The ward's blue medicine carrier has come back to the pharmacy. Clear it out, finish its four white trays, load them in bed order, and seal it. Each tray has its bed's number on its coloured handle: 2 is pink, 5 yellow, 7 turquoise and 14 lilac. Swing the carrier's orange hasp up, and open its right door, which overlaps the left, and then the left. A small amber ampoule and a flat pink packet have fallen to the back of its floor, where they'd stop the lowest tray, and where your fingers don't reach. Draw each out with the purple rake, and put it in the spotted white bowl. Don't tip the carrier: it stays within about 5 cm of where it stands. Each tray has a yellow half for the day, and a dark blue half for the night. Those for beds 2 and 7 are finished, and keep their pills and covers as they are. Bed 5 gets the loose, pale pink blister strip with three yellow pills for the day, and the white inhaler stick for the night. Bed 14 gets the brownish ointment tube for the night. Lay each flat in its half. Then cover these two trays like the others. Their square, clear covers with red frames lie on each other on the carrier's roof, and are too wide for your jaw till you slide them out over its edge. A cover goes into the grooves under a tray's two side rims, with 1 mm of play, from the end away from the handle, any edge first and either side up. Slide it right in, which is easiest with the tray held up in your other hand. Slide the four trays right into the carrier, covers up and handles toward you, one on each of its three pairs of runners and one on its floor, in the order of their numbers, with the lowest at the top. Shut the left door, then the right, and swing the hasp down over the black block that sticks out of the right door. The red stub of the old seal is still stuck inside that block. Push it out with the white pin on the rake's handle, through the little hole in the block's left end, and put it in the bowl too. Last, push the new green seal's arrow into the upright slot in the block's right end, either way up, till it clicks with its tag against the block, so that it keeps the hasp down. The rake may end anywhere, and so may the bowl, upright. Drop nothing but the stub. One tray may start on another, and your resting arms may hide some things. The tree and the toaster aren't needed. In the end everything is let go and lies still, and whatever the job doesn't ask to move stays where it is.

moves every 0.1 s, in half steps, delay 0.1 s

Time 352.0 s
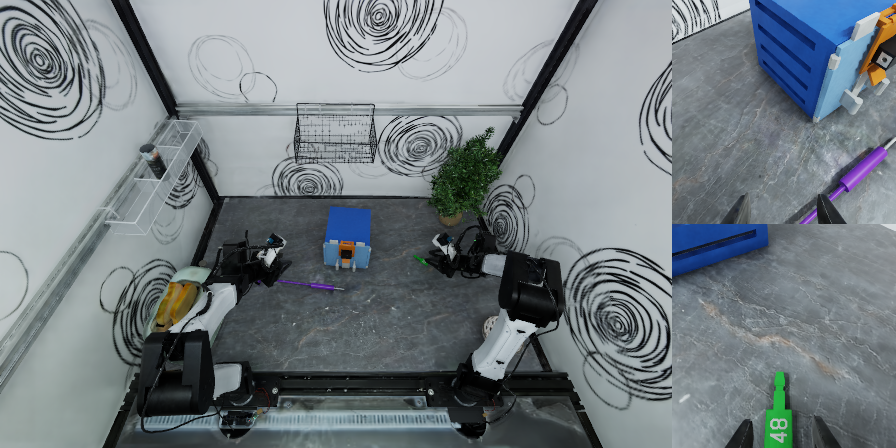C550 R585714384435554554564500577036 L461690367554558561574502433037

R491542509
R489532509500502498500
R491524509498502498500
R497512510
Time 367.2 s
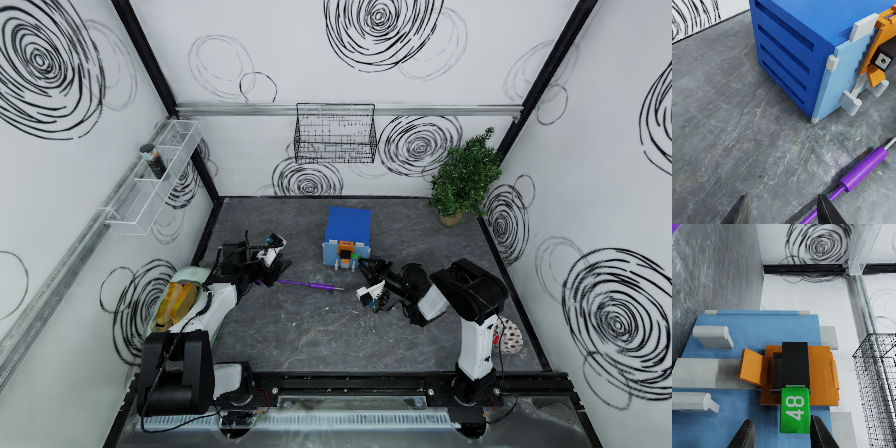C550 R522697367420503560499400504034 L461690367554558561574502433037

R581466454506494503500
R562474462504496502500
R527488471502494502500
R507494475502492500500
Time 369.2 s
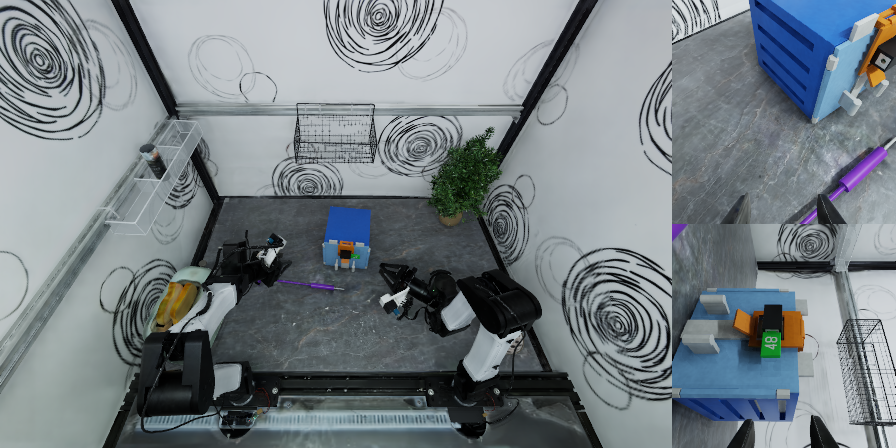C550 R537692360420501560500400501034 L461690367554558561574502433037

hold
hold
hold
hold
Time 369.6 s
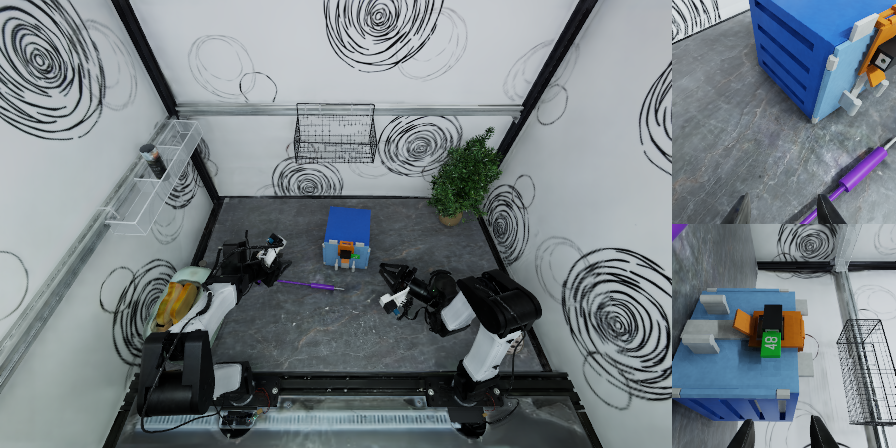C550 R537692360420501560500400501034 L461690367554558561574502433037

done
